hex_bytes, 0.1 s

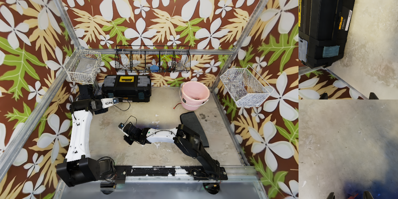R -160 845 348, -56 75 35, 53 0 85, 27. L -269 605 453, 12 76 64, 21 61 -76, 45. Camera 882, 0 78 63, 100 0 0

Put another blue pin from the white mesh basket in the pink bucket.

82183977A7EE80C80CB3F80080080080080080084B
